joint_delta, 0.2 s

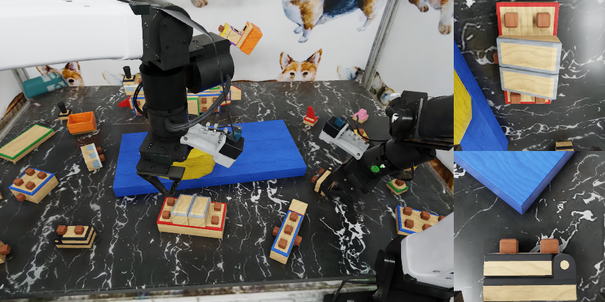R joints -19 75 34 -31 -30 -56, 259 -300 39, 39 39 -83, 70 -71 -1, 89. L joints -54 106 97 -83 -1 47, 194 32 145, -1 2 -100, -98 19 1, 83. Camera -158 -35 505, 74 -4 -67, -6 -100 0

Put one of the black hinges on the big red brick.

R520524491543516530501 L500500500500500500501
